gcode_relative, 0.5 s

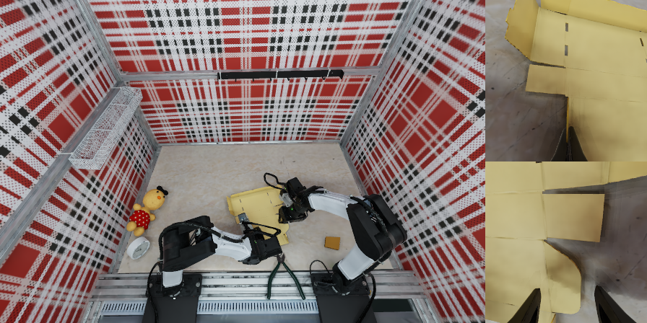R 246 -143 27, 3 27 -96, 24 -94 -25, 53. L 201 20 29, 75 5 -66, 25 -94 22, 2. Camera -123 35 884, 64 1 -77, 0 -100 -2

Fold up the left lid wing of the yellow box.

T1 G91 G1 X0.1 Y-0.3 Z0.1 A0.0 B0.0 C0.0 S53.6
T2 G91 G1 X0.0 Y0.0 Z0.0 A0.0 B0.0 C0.0 S0.0
